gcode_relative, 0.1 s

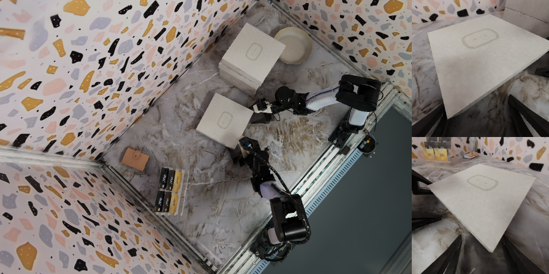R 376 -76 21, 53 71 -46, 79 -62 -4, 66. L 343 70 13, 79 -28 -54, -35 -94 -2, 92. Camera 367 282 1164, 10 -13 -99, -79 -62 0

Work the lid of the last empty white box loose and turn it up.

T1 G91 G1 X0.0 Y0.0 Z0.0 A0.0 B0.0 C0.0 S65.7
T2 G91 G1 X0.0 Y0.0 Z0.0 A0.0 B-0.1 C-0.2 S91.7
